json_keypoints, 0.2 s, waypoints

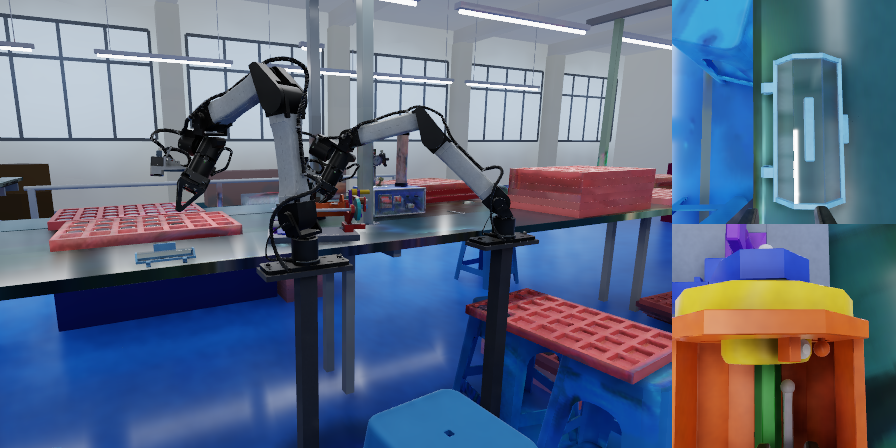R 356 140 96, 15 47 -87, 96 -29 1, 15. L 244 552 137, -16 51 -85, 98 1 -18, 25. Camera -882 649 288, 89 -42 -18, -43 -90 0
{"right": {"points": [337.8, 83.6, 200.8, 339.0, 145.2, 96.3, 372.9, 135.0, 96.7]}, "left": {"points": [263.4, 490.4, 238.5, 266.3, 551.9, 133.1, 222.1, 551.4, 141.2]}}

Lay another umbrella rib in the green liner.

{"right": {"points": [336.7, 83.6, 202.4, 337.6, 144.8, 97.6, 371.8, 134.5, 98.0]}, "left": {"points": [263.4, 490.4, 238.6, 266.2, 552.0, 133.2, 222.4, 551.6, 141.2]}}
